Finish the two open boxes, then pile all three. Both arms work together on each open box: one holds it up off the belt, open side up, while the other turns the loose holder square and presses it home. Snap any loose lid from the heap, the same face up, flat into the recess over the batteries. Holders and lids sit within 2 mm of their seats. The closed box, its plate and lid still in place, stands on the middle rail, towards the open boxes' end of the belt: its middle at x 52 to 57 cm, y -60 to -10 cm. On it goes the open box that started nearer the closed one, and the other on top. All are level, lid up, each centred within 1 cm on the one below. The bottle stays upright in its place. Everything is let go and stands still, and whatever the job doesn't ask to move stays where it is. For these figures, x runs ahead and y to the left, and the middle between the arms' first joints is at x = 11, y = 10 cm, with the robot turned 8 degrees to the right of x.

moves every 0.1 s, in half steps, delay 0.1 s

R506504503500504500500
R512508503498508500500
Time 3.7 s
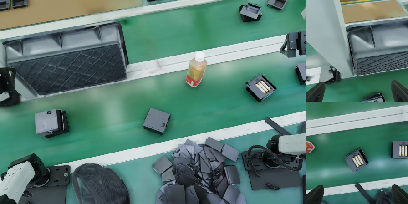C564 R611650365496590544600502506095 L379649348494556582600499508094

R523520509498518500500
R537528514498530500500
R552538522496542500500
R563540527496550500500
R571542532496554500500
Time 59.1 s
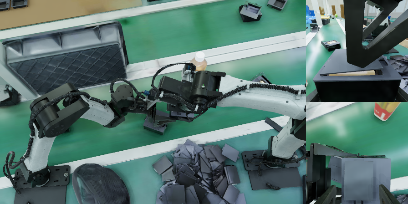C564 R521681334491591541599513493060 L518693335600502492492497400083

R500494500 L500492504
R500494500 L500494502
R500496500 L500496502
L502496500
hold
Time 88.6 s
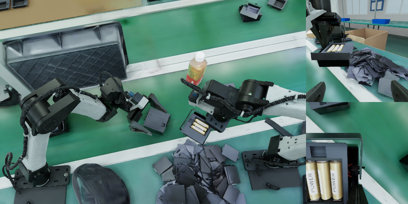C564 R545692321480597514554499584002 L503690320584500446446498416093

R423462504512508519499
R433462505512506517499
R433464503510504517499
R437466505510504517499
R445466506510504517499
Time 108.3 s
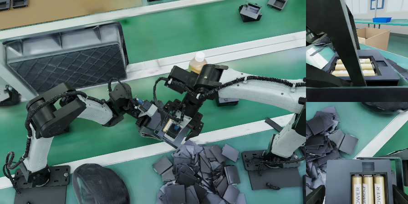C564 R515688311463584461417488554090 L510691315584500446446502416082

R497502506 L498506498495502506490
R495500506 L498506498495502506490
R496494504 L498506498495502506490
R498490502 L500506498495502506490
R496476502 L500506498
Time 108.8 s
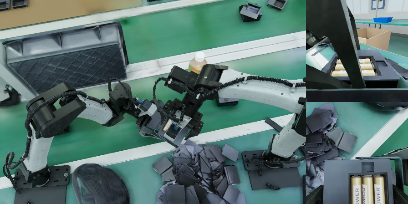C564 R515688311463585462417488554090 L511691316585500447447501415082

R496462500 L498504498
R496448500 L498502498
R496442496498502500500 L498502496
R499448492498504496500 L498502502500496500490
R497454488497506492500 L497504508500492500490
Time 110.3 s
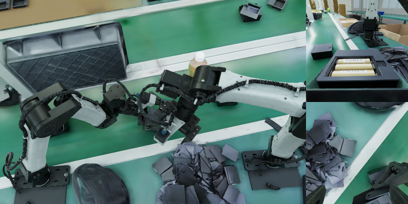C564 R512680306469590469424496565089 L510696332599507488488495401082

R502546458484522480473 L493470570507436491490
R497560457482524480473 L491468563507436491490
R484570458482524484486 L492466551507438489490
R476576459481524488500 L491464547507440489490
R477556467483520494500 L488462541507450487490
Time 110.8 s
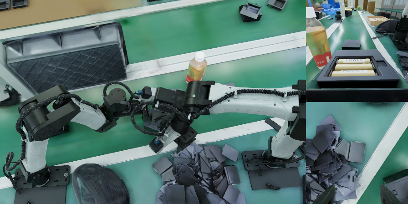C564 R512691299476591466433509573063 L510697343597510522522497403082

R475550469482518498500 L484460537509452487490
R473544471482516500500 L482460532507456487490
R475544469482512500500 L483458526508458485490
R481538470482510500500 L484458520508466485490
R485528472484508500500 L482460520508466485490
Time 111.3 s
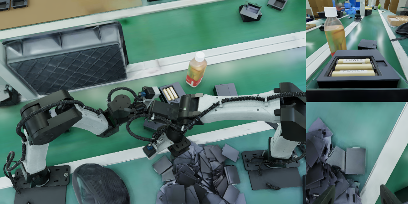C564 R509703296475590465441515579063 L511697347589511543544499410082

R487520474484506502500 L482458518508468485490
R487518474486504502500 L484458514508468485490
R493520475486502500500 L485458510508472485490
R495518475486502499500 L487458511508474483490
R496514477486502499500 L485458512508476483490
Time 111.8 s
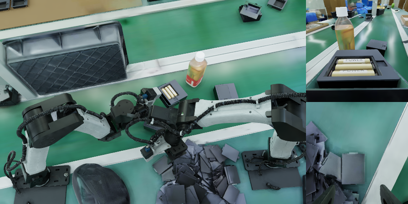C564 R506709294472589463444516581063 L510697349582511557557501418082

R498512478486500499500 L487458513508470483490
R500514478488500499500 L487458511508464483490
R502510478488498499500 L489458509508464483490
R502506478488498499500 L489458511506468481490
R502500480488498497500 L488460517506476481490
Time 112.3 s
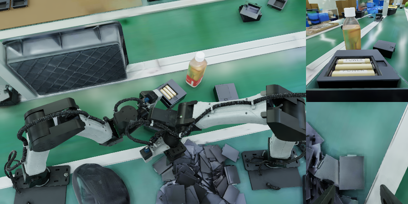C564 R506711294472588463445516582063 L509696348574510566566502425082

R504498480488498497500 L488464519506482483490
R504498480488498497500 L492466515506486483490
R504498480488498497500 L495466512506490483490
R504498482490498497500 L497466510506492483490
R503498488492500497500 L497468506506494485490
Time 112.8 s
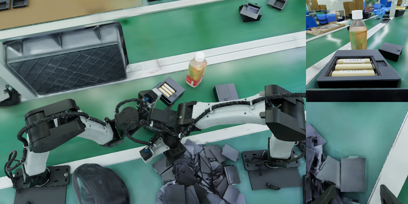C564 R506712293472587460444519581063 L508695350569509572572502431082

R503498492 L500472502505496487490
R502496496 L502480500503498488490
L502488498503500492490
L502496498
L500504498
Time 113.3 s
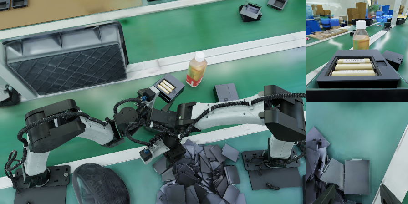C564 R506711291472586458445521580063 L508690350568502574574498432082

L500510498
L500512498
L500512498
L500512498
L500512498
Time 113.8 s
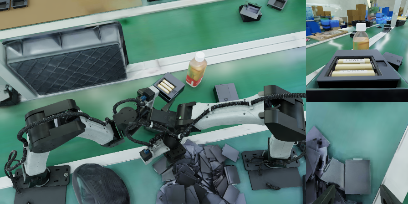C564 R506711291473586458445522580063 L508690350568501574574498432082

L500512500
L500510500
L500506500
hold
hold
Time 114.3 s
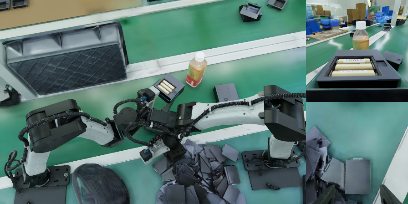C564 R506711291473586458445522580063 L508691350568502574574498432082

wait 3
R500504500
R500510498
R500512498504500500500
R502518498
R504524498
R504524502
R506530503
R506534501
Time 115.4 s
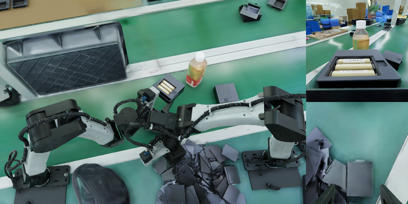C564 R506712290473586458444522580063 L508691350568503574574498432082

R506534501
R504528502
R502524504
R503524506
R503524506
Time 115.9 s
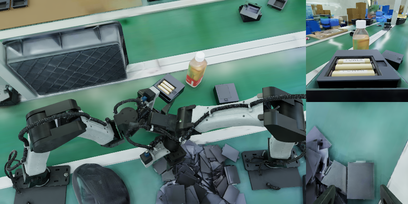C564 R506713289473586458444521580063 L508691350568503574574499432082

R505530507
R506530505
R506528505
R502524504
R500520502
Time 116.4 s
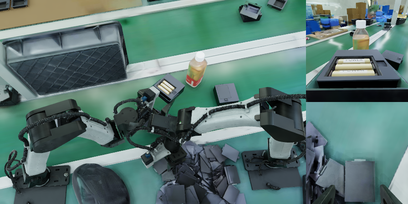C564 R507716290473587459444521580063 L508691350568503574574499432082

R502520502
R502516502
R502512502
R502510502
R502508502
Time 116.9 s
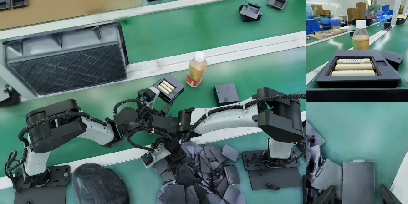C564 R507718290473587459444521580063 L508691350568503574574499432082

R504510502
R504510502
R504508500
R502504502
hold
hold
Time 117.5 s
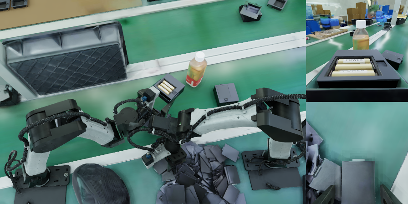C564 R507719290473587459445521581063 L508691350568503574574499432082

R500500500502500500475
R500500500502500500475
R500500500502500500487
R500500498500500500493
R500500498500500500493
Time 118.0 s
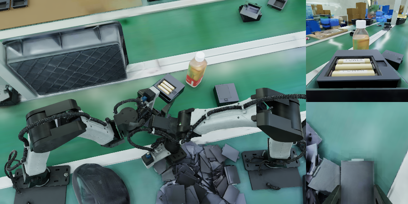C564 R507719290473587460445520581045 L508691350568503574574499432082

R500500498500500500493
R498494500500500502490
R498490500
R494478499501500508504
R492466501503500510500
R494458501503502510490
R496452504501502510490
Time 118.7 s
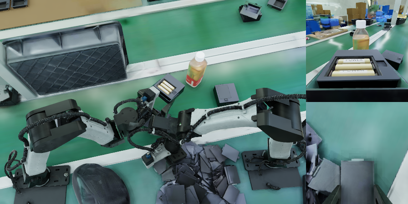C564 R507719290473587460445520581045 L508691350568503574574499432082

R503428510501510508490
R510410517501516506504
R525386531502530504500
R536370540502538502490
R544366555502548500490
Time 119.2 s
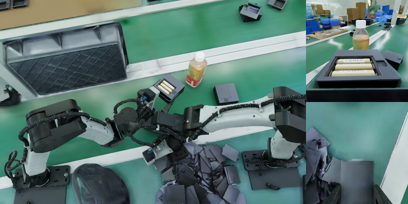C564 R508708292466587464450516585045 L508691350568503574574499432082

R552368562502552496490
R551378568501554494504
R551382572501556494500
R552394576501556494490
R554402576501556494490
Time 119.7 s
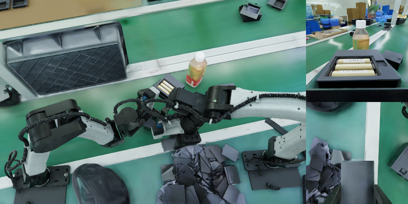C564 R515688303458588477480516597045 L508691350568503574574499432082

R550412578501554494504
R548420580503552494500
R538438558502538496490
R536444560502538498490
R533444568502542498490
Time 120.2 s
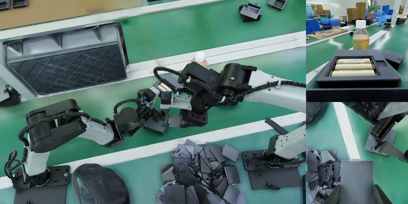C564 R522678318459591490512516598045 L508691350568503574574499432082

R526446559504534500504
R519452568504538500500
R516464574502540498490
R513472564500534498490
R506482575500536496490
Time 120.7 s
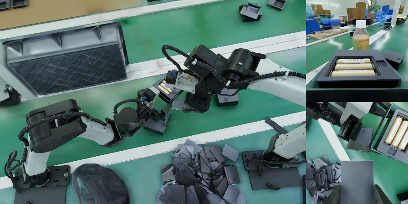C564 R524672331458591502536515592045 L508691350568503574574499432082

R500486576500538496504
R497484568500534498500
R492490574502536498490
R486492571502534498490
R485490567502530500490
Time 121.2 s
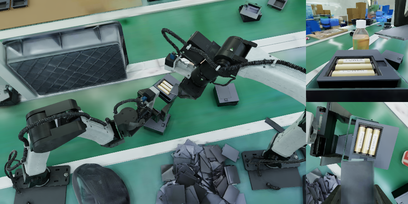C564 R522674343462592507553515583045 L508691350568503574574499432082

R482496556504526500490
R483496546504522500490
R478492540506518503490
R478488536506516505490
R479488528508512505490
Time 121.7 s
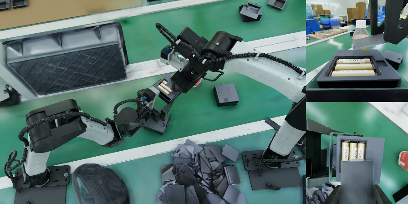C564 R519678349467594510564515576045 L508691350568503574574499432082

R479484524507508507490
R478484522509506507490
R476486520509504507490
R478484518509504507490
R478484514507504507490
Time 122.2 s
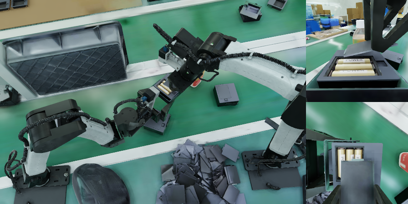C564 R517680351467594511566514574045 L508691350568503574574499432082

R478484514507502507490
R480484514507502507490
R484482514507502507490
R486478515507502507490
R488478515507502507490
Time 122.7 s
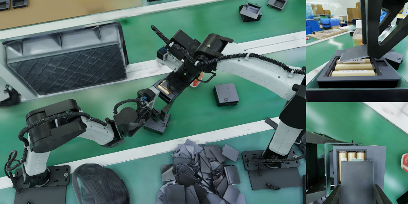C564 R516681350467594511567514573045 L508691350568503574574499432082

R488478515507502507490
R488478515507502507490
R489480513507500507490
R493486509506500505490
R497492506
R500496502
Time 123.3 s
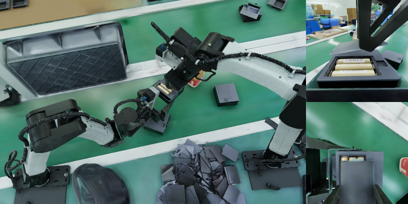C564 R514678352465592514567514573045 L508691350568503574574499432082

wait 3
R498504496
R495508493
R491512493
R489518491
R489522489
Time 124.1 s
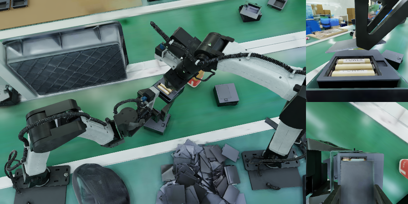C564 R513678352464592515566514574045 L508691350568503574574499432082

R491526489
R497528490
R501528492496502496490
R505526494496502496490
R505526494496502496490
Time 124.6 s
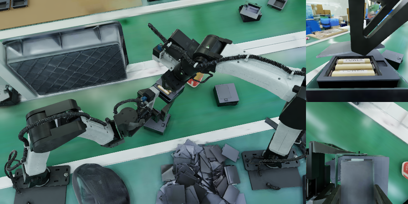C564 R511678351462591516566514574045 L508691350568503574574499432082

R505532492495502493490
R505536492495502493490
R503538494496500496490
R503536494
R502526496
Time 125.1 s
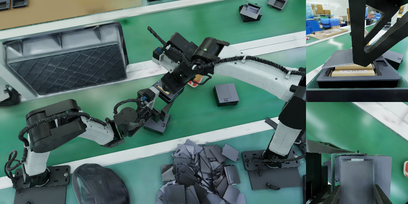C564 R511682351464592515566514573045 L508691350568503574574499432082

R502522496
R502522496
R503524494
R502524496498500498504 L502494498
R502526496 L502492498
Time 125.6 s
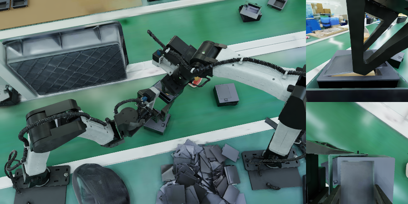C564 R511684351464592515566514574045 L508692350567504574574499433082

R502524496498500498490 L502490500
R505522494 L502490498
R507520495 L504488498
R507518493 L504488496
R507518493 L504486496
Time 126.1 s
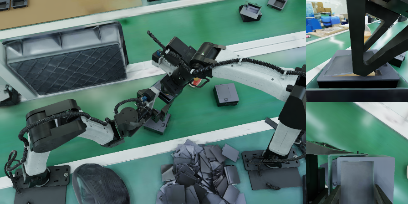C564 R510685351463591516566514574045 L507693351567505574574499433082

R507518493 L504486496
R509516493 L504486496
R509514493 L506484497503502494490
R509514493496500496490 L506482497503502494490
R509512493494500495490 L506484497503502494490
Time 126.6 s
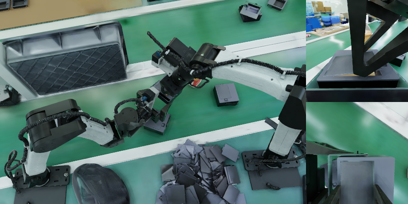C564 R510686351463591516566514574045 L507694351567506574575499433082

R509512493494502495514 L506484497505502494490
R509512493494500495513 L506484497504502496490
R509512493494500495510 L506486499
R503512486494498497500 L506486499
R503512486494498497500 L506486499
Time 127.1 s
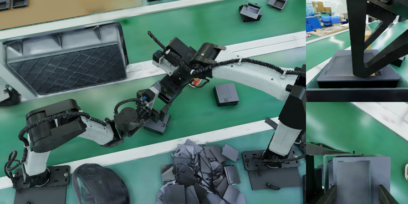C564 R511686352464592518567512573057 L507693351567506574575499433082

R503512488494498497500 L506486499
R503496488494498497500 L506486499
R503482490494498497500 L506486499
R503468492494498497500 L506486499
R503456494494498497500 L504490498
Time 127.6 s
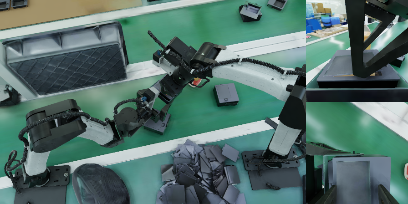C564 R511684352464592517567512573057 L507691351567503574574499433082

R500470496
R500486496494498497500 L498516500495500506490
R505502492492498497500 L494528503493498509490
R505504492492498497500 L491530505493498511490
R505504492492498497500 L491530505493498511490
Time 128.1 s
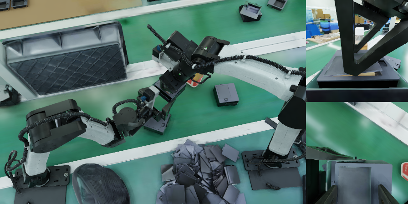C564 R511680353464591518567512573057 L509688350568498573573497432082

R503500492494498497500 L491528505493496509490
R499496492 L489524507493496507490
R499494494 L489522507495496508490
R500492498 L489520507495496508490
R500492502 L489518505495496506490
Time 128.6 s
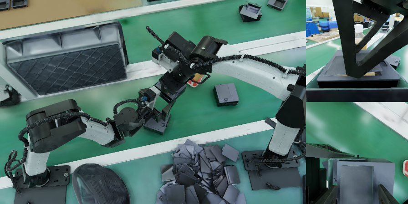C564 R511681351466593514567514573057 L509690350569501572572498431082

R498492502 L492514503498496504490
R498492504 L492510503
R500494504 L492508501
R500496502 L494508501
R500496502 L496506500
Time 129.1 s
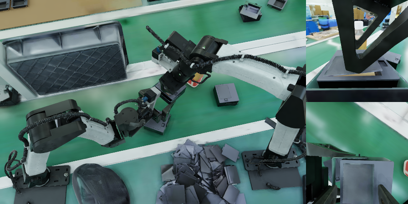C564 R511681351465593514567514573057 L509691349569503572572499431082

R500496502 L496502502
R500496504
R500496502
hold
R500496502
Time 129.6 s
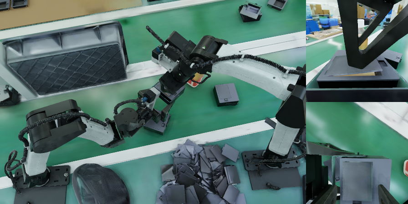C564 R511681351465593514567514573057 L508692350568503573573499432082

R500496502
R500496502
hold
R500496502
hold
R500496502502500502469
R500496502500500502469
R500498502500500502483
hold
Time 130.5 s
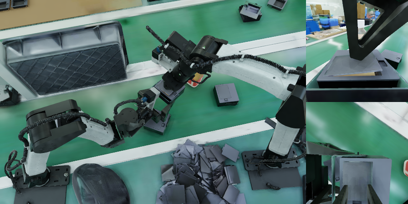C564 R511681351465593514567514573027 L508691350568503573573499432082

hold
hold
R500504500
R500510498
R500518496
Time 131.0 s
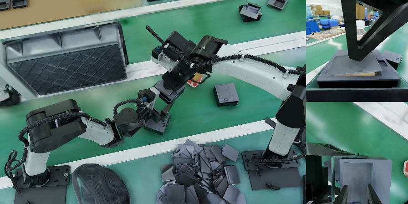C564 R510680351464592515567514573027 L508691350568502573573499432082

R505524494
R505520494
R503518494
R503520494
R503520492
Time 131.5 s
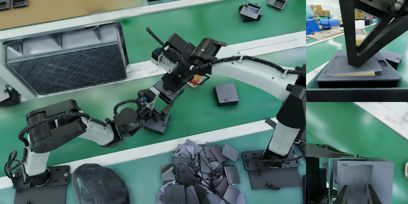C564 R510683351464592515566514573027 L508691350568502573573499432082

R505524492
R505528492
R507530493
R507528493
R507522493
